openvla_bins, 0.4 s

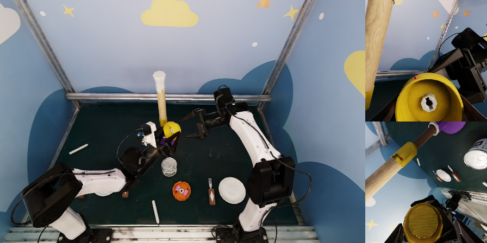R 15 25 770, -87 26 41, 32 94 10, 68. L -44 39 753, 62 -71 33, 69 29 -67, 77. Camera 885, 2 -64 -77

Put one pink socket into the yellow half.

130 140 132 160 127 100 178 112 157 152 99 107 172 171
